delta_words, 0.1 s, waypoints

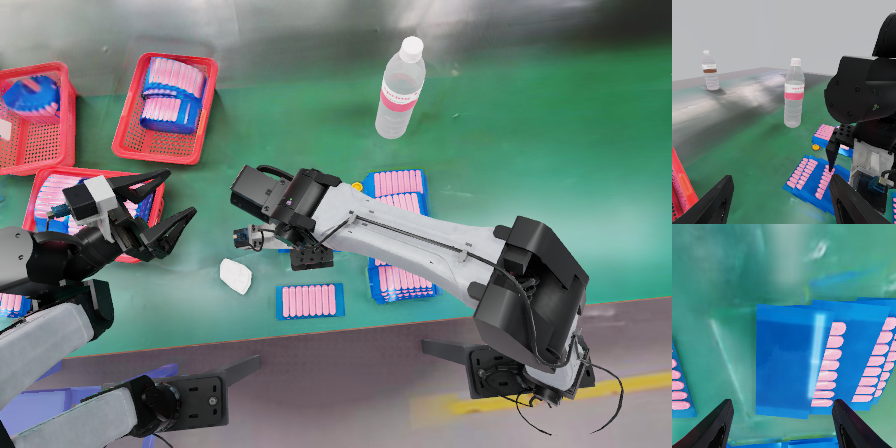R -44 656 150, -3 99 10, -11 -10 99, 72. L -231 518 181, 80 0 60, 60 -2 -80, 71. Camera 700, 0 97 26, 100 0 0

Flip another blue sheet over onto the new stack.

R right 5 down 10 away 4 tipright 2 open 1 L right 0 tipaway 0 open 1
